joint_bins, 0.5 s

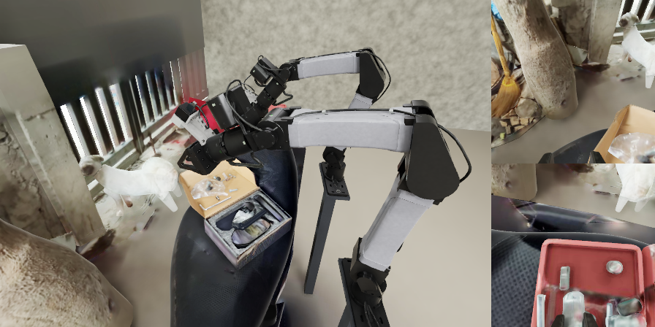R joints -20 75 63 -42 -8 -23, 335 -320 186, 59 -5 -80, 6 -99 11, 14. L joints -18 84 74 -20 0 0, 434 96 276, 83 -25 -50, -30 -95 -2, 27. Camera 235 607 625, 9 -82 -56, -99 -11 0

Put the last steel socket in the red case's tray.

128 140 111 156 130 130 0 128 128 128 128 128 128 78
